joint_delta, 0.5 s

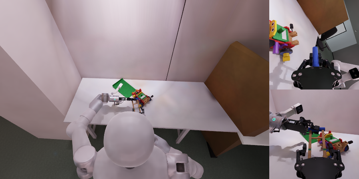R joints 11 31 -59 -115 22 1 -45, 449 -20 139, 96 29 6, 29 -96 0, 65. L joints -64 32 71 -56 -95 45 -51, 534 10 163, 7 -99 -13, -52 -15 84, 16. Camera -122 -31 1109, 63 4 -78, 4 -100 -1

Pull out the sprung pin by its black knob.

R486523511477524487503494 L501510493469497485536485
